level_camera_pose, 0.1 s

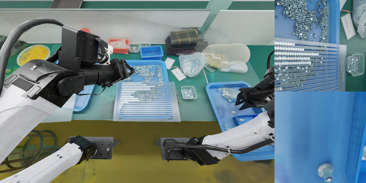R 524 508 147, 3 96 -27, 8 -27 -96, 21. L -47 334 226, 55 68 48, 77 -64 3, 62. Camera 559, 0 91 41, 100 0 0
R631627287503596473508473404021 L488583307555568548577436503062

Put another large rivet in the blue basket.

R630632284501596471508471405022 L488584307555568548577436503062
